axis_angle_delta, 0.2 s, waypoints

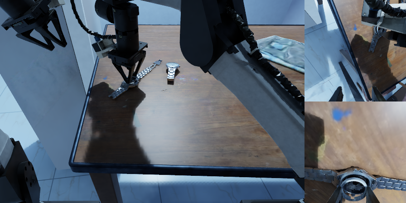R 383 92 28, -3 -1 -100, 88 -47 -2, 33. L 339 256 151, 13 -41 -90, -28 -89 37, 40. Camera -107 37 377, 74 -1 -67, -1 -100 1

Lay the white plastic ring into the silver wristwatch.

right position: 0.1 -0.1 -0.1; rotation: -0.11 -0.99 -0.02 0.4; gripper: 2.2
left position: 0.0 0.0 0.0; rotation: 0.37 0.44 0.82 0.1; gripper: 4.0
